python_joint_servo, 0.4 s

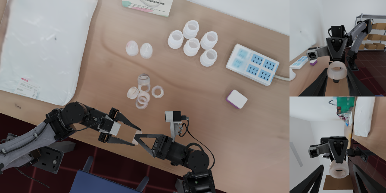R joints 31 61 29 30 -55 89, 185 -31 261, 6 100 -1, -1 -1 -100, 73. L joints -40 73 35 41 54 -3, 182 -13 262, -6 -100 0, -100 6 3, 44. Camera 208 -39 1412, 8 3 -100, 33 -94 0
right.servo_j([0.539, 1.071, 0.512, 0.530, -0.965, 1.547])
right.gripper.move(0.073)
left.servo_j([-0.694, 1.275, 0.604, 0.715, 0.943, -0.055])
left.gripper.move(0.044)

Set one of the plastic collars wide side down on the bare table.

right.gripper.move(0.033)
left.servo_j([-0.696, 1.272, 0.602, 0.716, 0.939, -0.053])
left.gripper.move(0.033)
